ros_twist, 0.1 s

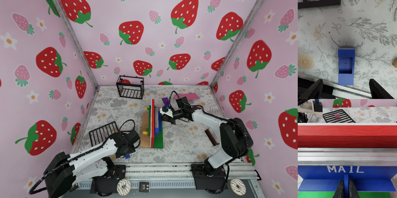R 289 -25 151, 2 86 -51, 100 -3 -1, 7. L 107 209 56, 11 5 -99, 35 -94 -1, 70. Camera -117 65 878, 62 -1 -78, -1 -100 0

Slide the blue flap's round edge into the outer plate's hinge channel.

right_twist: {linear: {x: -0.023, y: 0.001, z: 0.000}, angular: {x: 0.00, y: 0.00, z: 0.00}}
right_gripper: {position: 0.000}
left_twist: {linear: {x: 0.000, y: 0.000, z: 0.000}, angular: {x: 0.00, y: 0.00, z: 0.00}}
left_gripper: {position: 0.070}
